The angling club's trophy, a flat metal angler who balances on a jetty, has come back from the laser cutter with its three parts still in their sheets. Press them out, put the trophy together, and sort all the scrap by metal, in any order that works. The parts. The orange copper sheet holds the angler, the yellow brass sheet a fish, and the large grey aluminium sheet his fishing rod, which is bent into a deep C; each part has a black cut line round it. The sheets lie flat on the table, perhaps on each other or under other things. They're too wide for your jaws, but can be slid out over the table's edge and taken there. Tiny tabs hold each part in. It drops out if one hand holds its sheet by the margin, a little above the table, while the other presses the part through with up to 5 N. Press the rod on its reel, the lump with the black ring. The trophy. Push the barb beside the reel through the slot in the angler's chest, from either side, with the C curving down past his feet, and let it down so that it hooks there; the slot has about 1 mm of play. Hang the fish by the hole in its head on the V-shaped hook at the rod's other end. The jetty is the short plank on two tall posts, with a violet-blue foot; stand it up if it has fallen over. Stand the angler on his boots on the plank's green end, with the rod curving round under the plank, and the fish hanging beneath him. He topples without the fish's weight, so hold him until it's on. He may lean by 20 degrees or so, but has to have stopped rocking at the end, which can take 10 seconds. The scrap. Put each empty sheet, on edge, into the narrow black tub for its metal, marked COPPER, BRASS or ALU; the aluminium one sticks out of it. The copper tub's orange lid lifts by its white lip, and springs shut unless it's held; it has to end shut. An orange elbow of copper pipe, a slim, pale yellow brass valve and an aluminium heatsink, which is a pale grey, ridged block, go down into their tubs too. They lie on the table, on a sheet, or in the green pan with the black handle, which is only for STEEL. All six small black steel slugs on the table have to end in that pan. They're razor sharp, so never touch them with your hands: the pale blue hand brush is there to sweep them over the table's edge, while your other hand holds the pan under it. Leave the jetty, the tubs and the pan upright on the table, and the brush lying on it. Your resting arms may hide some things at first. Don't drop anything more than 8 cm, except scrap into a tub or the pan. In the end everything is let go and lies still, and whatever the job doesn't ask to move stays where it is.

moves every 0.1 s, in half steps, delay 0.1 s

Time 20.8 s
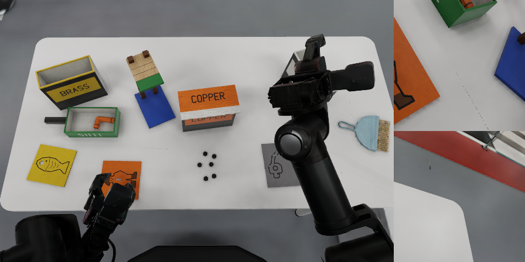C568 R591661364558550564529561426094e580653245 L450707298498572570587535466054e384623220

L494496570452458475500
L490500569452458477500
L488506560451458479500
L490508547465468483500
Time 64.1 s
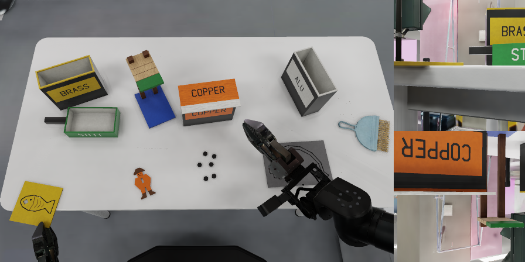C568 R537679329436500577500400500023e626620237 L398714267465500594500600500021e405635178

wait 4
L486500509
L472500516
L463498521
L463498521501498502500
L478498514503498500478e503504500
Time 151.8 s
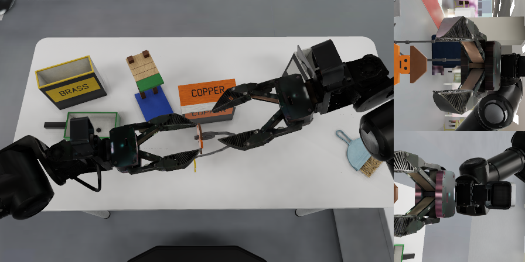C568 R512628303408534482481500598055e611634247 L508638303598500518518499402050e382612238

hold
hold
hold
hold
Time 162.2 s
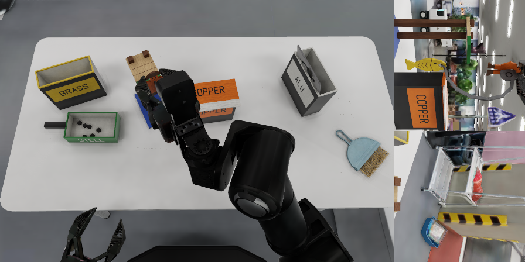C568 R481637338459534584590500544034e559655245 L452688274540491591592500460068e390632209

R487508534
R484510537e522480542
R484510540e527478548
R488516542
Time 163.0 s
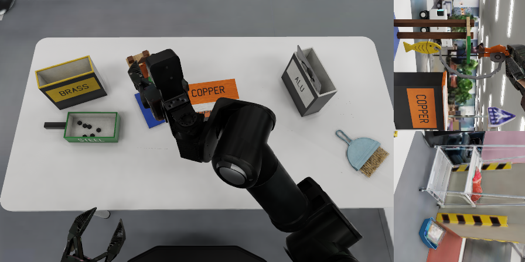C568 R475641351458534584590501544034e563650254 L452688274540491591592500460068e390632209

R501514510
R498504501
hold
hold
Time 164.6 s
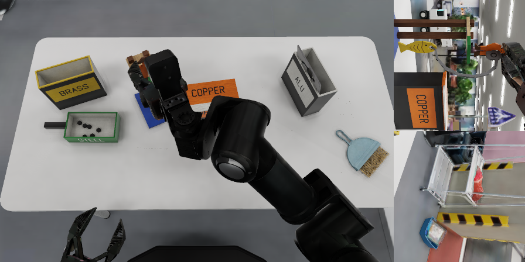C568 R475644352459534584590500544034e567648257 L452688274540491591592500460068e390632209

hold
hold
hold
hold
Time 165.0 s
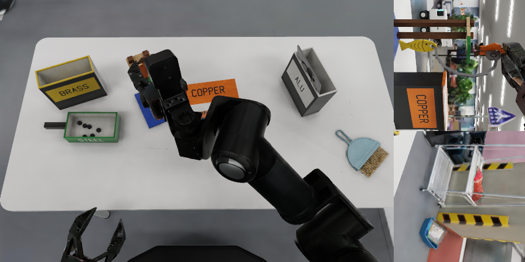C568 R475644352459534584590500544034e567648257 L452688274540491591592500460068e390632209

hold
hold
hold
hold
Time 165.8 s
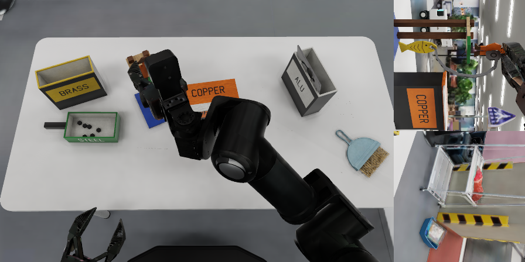C568 R475644352459534584590500544034e567648257 L452688274540491591592500460068e390632209

hold
hold
hold
hold
hold
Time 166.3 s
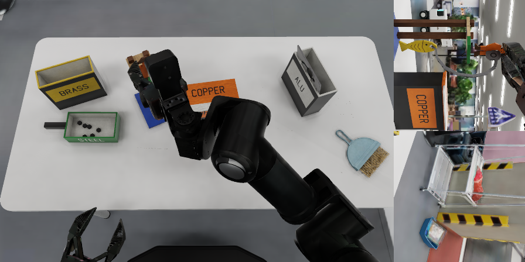C568 R475644352459534584590500544034e567648257 L452688274540491591592500460068e390632209

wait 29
R502506499
R502510499
R502516499
R500518497e526490512
R500520497e529486515
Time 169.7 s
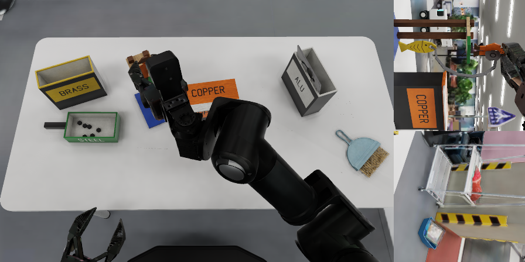C568 R475644352458534584590501544034e568648257 L452688274540491591592500460068e390632209

R503518500
R499512498
R500508500
R500508500
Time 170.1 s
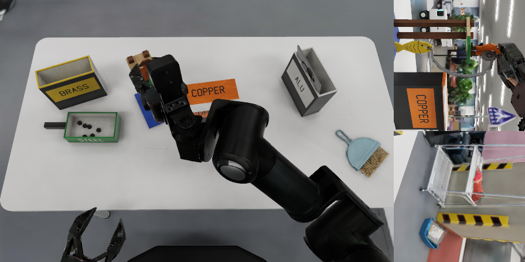C568 R475646352459534584590500544034e571647259 L452688274540491591592500460068e390632209

R500508500
R502508499
R502508499
R500500500
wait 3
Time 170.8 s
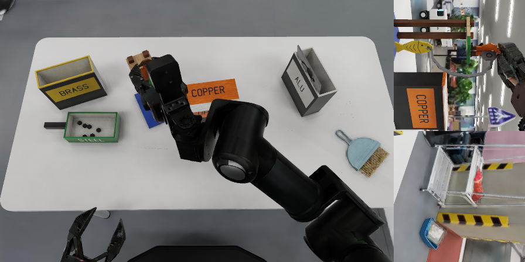C568 R475646352459534584590500544034e571647259 L452688274540491591592500460068e390632209

hold
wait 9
R500502500501500502540
R500502500501500502540
R500502500500500500534
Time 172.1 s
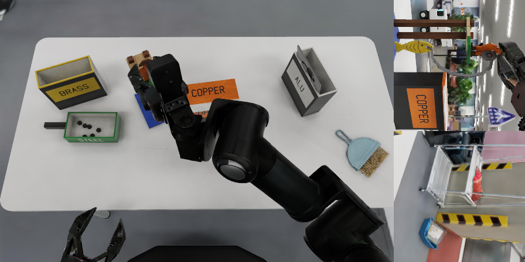C568 R475646352459534585590500544049e571647259 L452688274540491591592500460068e390632209

R499500498500500500516
R500498500500500500505
hold
hold
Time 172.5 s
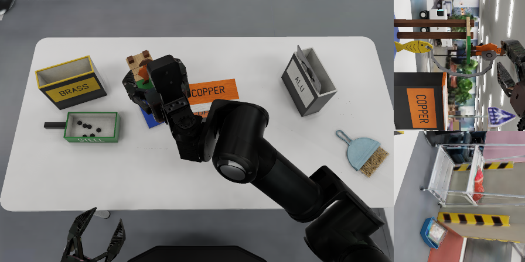C568 R475647352459534584590500544074e571647258 L452688274540491591592500460068e390632209

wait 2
R504494489
R509490479
R515490474
R516490473e528496500
R517484467e533494501
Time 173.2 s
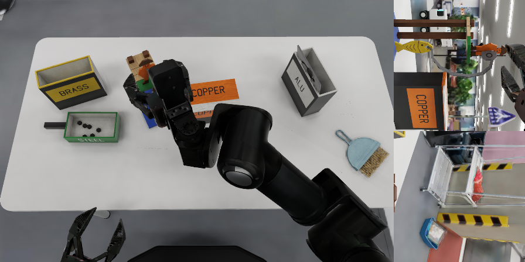C568 R477644348459534584590500544074e573647257 L452688274540491591592500460068e390632209

R519478463
R523464452
R529456444
R524460454
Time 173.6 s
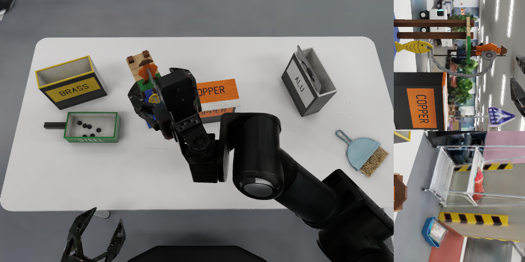C568 R481639339459534584590500544074e577647257 L452688274540491591592500460068e390632209

R520470465e520494499
R513486481e518492503
R503494495
R499500498
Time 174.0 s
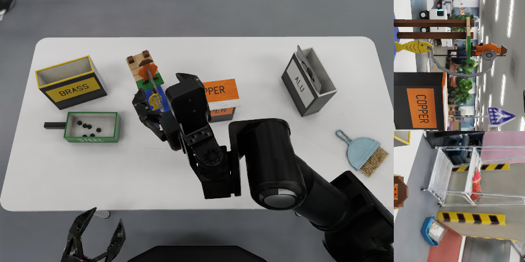C568 R484634333459534584590500544074e580647256 L452688274540491591592500460068e390632209

hold
hold
hold
hold
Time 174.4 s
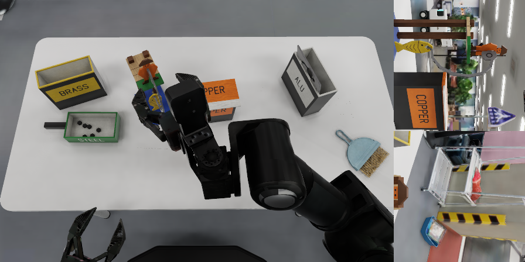C568 R484634333459534584590500544074e580646256 L452688274540491591592500460068e390632209

hold
hold
hold
hold
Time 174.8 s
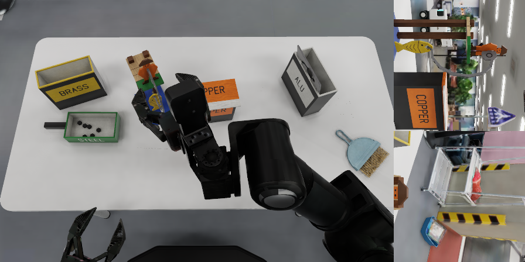C568 R484634333459534584590500544074e580646256 L452688274540491591592500460068e390632209

hold
hold
hold
hold
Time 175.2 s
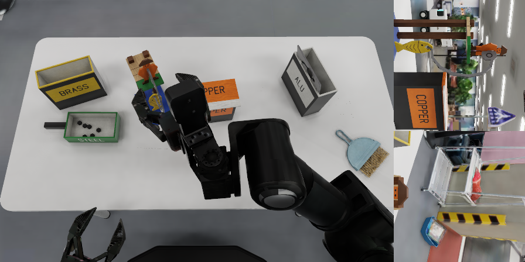C568 R484634333459534584590500544074e580646256 L452688274540491591592500460068e390632209

done
